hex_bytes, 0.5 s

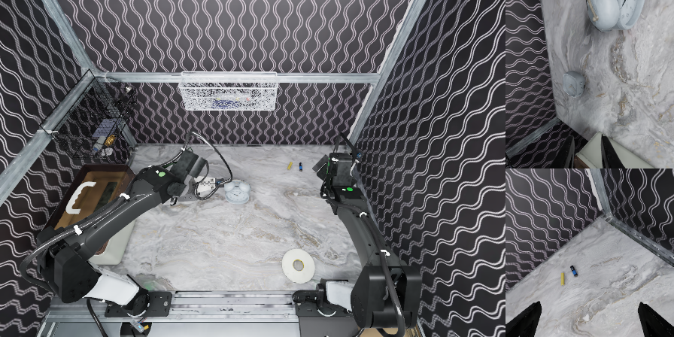R 301 638 509, 30 52 80, 77 37 -53, 95. L -205 656 457, -5 80 60, 6 60 -80, 27. Camera 883, 1 78 63, 100 -1 0

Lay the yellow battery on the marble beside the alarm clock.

8008008008008008000007048167CC8407F97F3B50
